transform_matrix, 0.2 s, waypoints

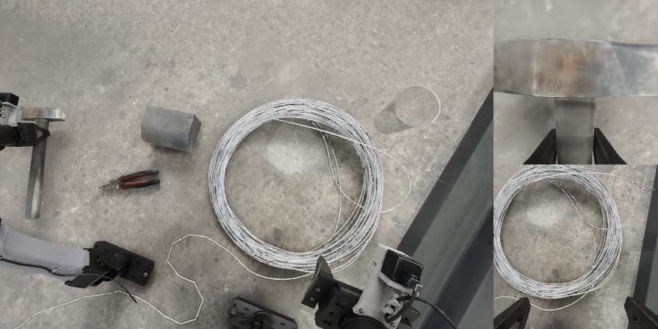R 270 -278 327, 49 -2 -87, -2 -100 0, 92. L 282 623 62, 29 12 -95, 33 -94 -2, 35. Camera 340 -90 727, 11 9 -99, 35 -94 -4
right matrix: 0.872 -0.025 0.490 0.270 -0.020 -1.000 -0.015 -0.278 0.490 0.004 -0.872 0.327; gripper: 0.092
left matrix: 0.896 0.334 0.293 0.282 0.311 -0.943 0.122 0.623 0.317 -0.018 -0.948 0.062; gripper: 0.035

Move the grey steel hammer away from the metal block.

right matrix: 0.871 -0.024 0.490 0.270 -0.020 -1.000 -0.015 -0.278 0.490 0.003 -0.872 0.327
left matrix: 0.879 0.397 0.264 0.258 0.384 -0.918 0.100 0.649 0.282 0.013 -0.959 0.057; gripper: 0.000
